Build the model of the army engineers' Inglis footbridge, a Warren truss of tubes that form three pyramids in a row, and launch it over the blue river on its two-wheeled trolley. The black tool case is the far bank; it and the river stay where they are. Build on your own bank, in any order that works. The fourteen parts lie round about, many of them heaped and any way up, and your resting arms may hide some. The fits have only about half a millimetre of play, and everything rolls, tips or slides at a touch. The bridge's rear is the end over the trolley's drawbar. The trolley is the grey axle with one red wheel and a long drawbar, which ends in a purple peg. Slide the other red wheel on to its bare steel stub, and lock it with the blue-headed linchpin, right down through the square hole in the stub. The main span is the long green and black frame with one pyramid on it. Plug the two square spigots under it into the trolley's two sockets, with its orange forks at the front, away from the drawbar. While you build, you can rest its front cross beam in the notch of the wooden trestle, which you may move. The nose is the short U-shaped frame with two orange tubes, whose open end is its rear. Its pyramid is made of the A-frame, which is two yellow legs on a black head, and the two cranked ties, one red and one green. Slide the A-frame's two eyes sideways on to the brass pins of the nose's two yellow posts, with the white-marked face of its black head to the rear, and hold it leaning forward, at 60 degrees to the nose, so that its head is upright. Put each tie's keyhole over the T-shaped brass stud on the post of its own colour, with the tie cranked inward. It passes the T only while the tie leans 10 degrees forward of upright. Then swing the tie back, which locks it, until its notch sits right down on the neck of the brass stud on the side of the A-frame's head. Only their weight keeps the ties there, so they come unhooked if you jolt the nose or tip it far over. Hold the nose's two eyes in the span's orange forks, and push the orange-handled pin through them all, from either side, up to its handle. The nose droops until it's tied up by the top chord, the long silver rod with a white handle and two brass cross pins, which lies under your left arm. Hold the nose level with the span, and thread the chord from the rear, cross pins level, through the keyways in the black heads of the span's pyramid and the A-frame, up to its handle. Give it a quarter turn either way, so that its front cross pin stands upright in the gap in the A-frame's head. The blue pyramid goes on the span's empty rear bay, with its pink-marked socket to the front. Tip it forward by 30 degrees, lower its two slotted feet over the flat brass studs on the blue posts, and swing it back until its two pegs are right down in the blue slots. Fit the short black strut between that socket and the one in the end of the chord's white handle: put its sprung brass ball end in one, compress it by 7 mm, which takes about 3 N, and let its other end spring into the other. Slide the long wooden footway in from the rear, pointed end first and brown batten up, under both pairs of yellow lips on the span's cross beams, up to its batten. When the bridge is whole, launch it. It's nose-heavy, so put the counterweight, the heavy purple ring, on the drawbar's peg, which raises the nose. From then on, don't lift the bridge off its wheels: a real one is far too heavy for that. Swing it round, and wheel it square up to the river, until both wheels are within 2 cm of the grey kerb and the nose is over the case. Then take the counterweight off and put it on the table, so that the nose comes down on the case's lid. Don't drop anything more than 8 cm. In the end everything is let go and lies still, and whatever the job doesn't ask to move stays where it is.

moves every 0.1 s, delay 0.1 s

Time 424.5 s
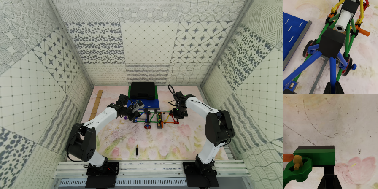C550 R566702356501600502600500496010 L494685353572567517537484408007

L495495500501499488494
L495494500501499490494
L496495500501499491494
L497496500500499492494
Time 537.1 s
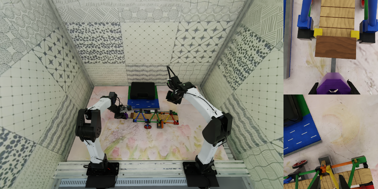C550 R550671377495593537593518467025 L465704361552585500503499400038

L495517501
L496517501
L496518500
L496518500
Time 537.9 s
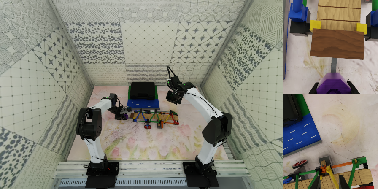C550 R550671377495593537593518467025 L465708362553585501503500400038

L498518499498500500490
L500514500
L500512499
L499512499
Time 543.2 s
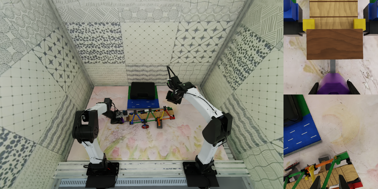C550 R550671377495593537593518467025 L456712353552585504512497401038

L507500476502486500500
L509500475502485500500
L512500474502484500500
L513499475502483500500
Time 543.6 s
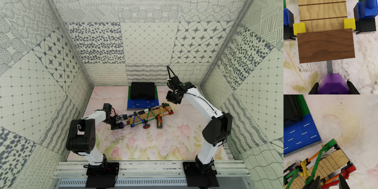C550 R550671377495593537593518467025 L459712343551585510524497403038

L516499476502482500500
L517498477501482500500
L519498480502481500500
L519499482502480499500
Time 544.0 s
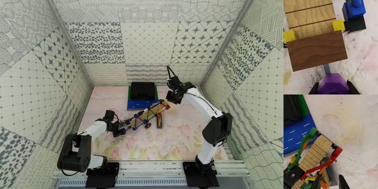C550 R550671377495593537593518467025 L464711332549586517537497407038

L521500483502479499500
L523499486502478499500
L524499489502477499500
L524500492502476499500
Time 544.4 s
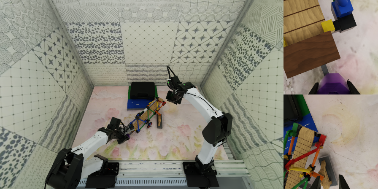C550 R550671377495593537593518467025 L473711322546586522548497412038

L523502494502474499500
L524502495503474499500
L525501498503473499500
L526499502504472498500
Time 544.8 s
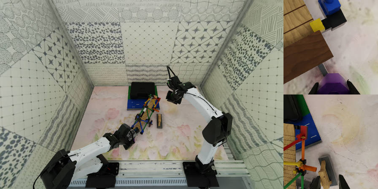C550 R550671377495593537593518467025 L482711315541587527560496420038

L527498506504472498500
L530494509506474496500
L530494509505476496500
L528494510505478495500
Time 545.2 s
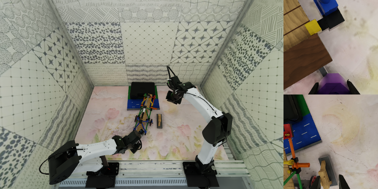C550 R550671377495593537593518467025 L490713312533588533573498432038

L520494511505482495500
L518494511506485495500
L516494510506487496500
L518494510506488497500
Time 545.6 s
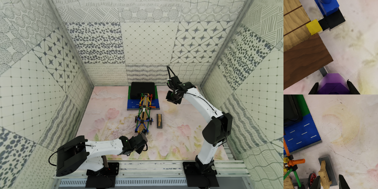C550 R550671377495593537593518467025 L495712312529588537581498441038

L515494510505491496500
L512494510505491497500
L510495509505492497500
L512495508505492498500
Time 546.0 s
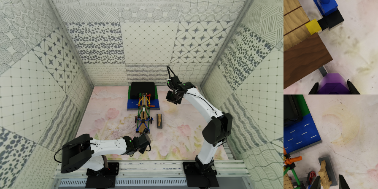C550 R550671377495593537593518467025 L499712313528588539584497446038

L513496507505493498500
L512495508505493498500
L509496508506494498500
L506496508506495498500
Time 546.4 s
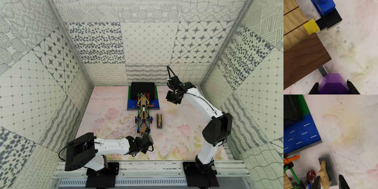C550 R550671377495593537593518467025 L501712312527588539586496449038

L504496508506496499500
L504496508506496499500
L504496508506497499500
L504496508506497498500
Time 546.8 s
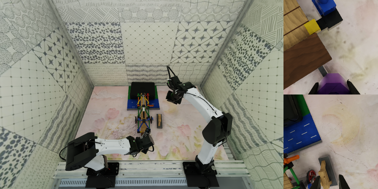C550 R550671377495593537593518467025 L501712313526588541587497450038

L504496508505497498500
L504496507504498498500
L504497504502499498500
L503498502
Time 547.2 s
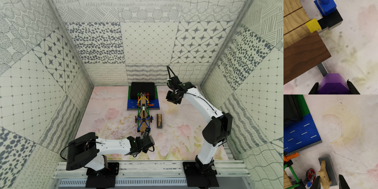C550 R550671377495593537593518467025 L502711314525586545588499452038

L503498500
hold
hold
hold
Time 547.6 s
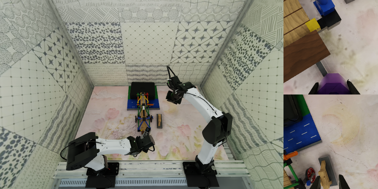C550 R550671377495593537593518467025 L502711315526585545588498453038

hold
L501500506
L502499513499501498500
L502499518
L501500522
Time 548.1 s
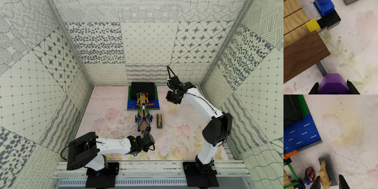C550 R550671377495593537593518467025 L502711317527585545589497454038

L500501521500502501500
L500502518
L499502518500503502500
L499502518
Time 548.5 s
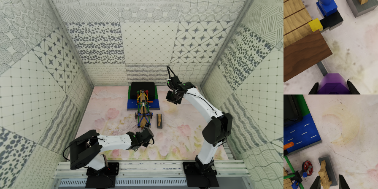C550 R550671377495593537593518467025 L502711324526585546589497455038

L500501513
L501501511
L501501510
L501501509
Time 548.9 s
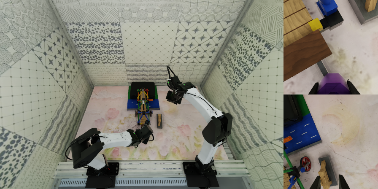C550 R550671377495593537593518467025 L502711328525585546589498454038

L500501509
L501501508
L501501507
L501501508
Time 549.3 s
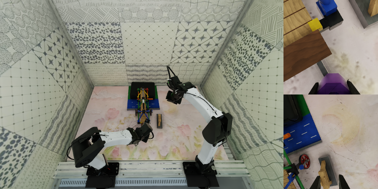C550 R550671377495593537593518467025 L502711331525585546589499454038

L501501509
L501501508
L501501505
L501501502
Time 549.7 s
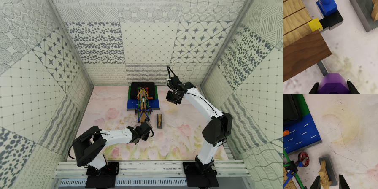C550 R550671377495593537593518467025 L501711333525585546589499454038

hold
hold
hold
hold
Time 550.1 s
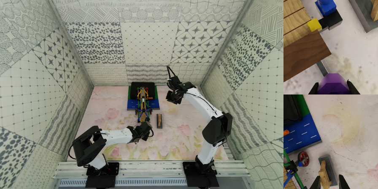C550 R550671377495593537593518467025 L502711333526585545588498453038

hold
hold
hold
hold
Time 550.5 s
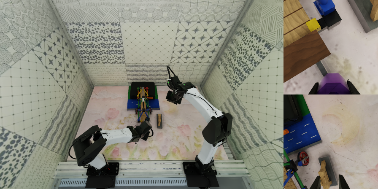C550 R550671377495593537593518466025 L502711333527585545588498452038

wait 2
L498494500
L497488499
L497485499
L496483499
L496482500
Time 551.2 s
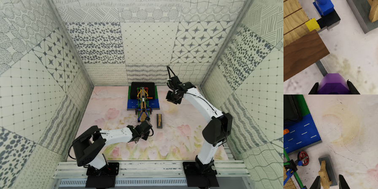C550 R550671377495593537593518466025 L502709333526586544588498452038

L496484500
L496484499
L497483499
L498476500
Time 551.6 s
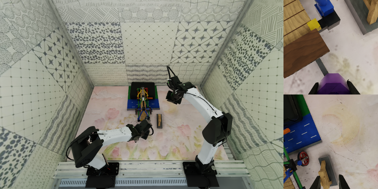C550 R550671377495593537593518466025 L501707333526586544588498452038

L498471500
L500469500
L502470500
L501478499
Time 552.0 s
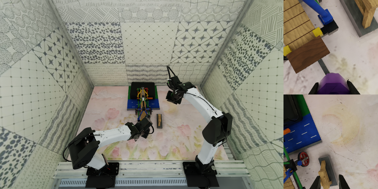C550 R550671377495593537593518466025 L502700334526586544588498452038

L499485498
L497489498
L498490498
L500488499
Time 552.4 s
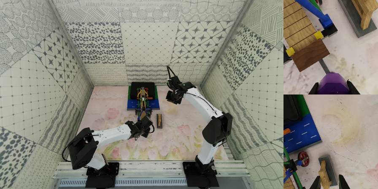C550 R550671377495593537593518466025 L502700333525587543588499452038

L500488500502500498500
L501489500502500498500
L501492501
L501496501
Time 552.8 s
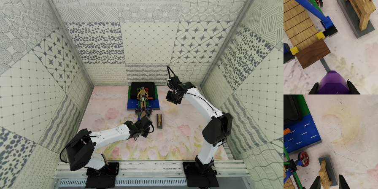C550 R550671377495593537593518466025 L502697333526586544588498452038

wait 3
L500497500
L500493500
L500487500
L499483500
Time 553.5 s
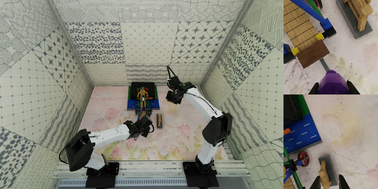C550 R550671377495593537593518466025 L502695333526586544588498452038

L495481501501499500500
L490482501501498501500
L481497497499498502500
L475512494498498503500
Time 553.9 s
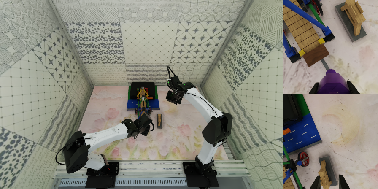C550 R550671377495593537593518466025 L501688333528585545588497452038

L469527492497499504500
L465540490495500506500
L468545492495502505500
L473543493495503503500
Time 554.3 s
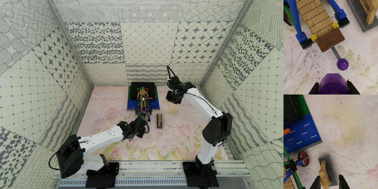C550 R550671377495593537593518466025 L491697330522588543589500454038

L483532495497504501500
L487529496497504500500
L490527496498504499500
L488530496498503499500
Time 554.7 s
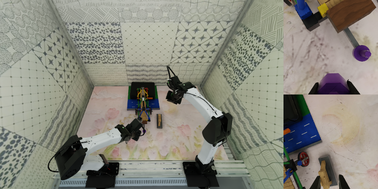C550 R550671377495593537593518466025 L485705329520589540588501452038

L489527495497502500500
L493523496
L496520498
L495522497
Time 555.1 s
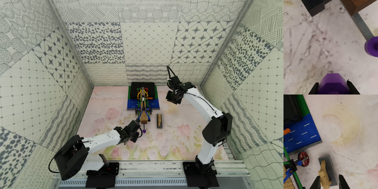C550 R550671377495593537593518466025 L483710329521589540587501452038

L494522496497501500500
L494522495497501501500
L495521495497501500500
L495521495497501500500
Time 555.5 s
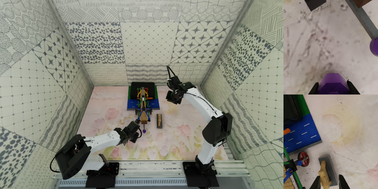C550 R550671377495593537593518466025 L482713329521589540587501451038

L495520495497501501500
L496519496497501501500
L496517496497501501500
L495516495497501501500
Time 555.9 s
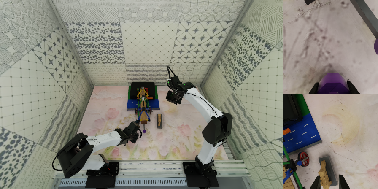C550 R550671377495593537593518466025 L482715329522589540587501451038

L494514494497501501500
L494514494496501501500
L494514494496501501500
L494514493496500501500
